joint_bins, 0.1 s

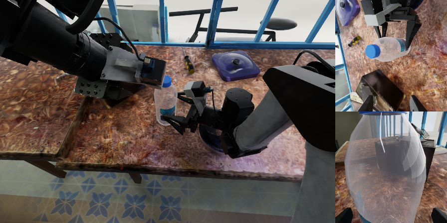R joints 12 122 36 77 -54 -6, 374 -93 75, 40 91 -8, 91 -40 -2, 93. L joints -46 98 100 -57 -1 65, 307 -2 243, 40 -40 -83, -82 24 -51, 45. Camera 59 -77 486, 58 0 -81, 0 -100 0

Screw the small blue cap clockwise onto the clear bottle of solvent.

119 119 122 122 120 125 254 128 128 128 128 128 128 123
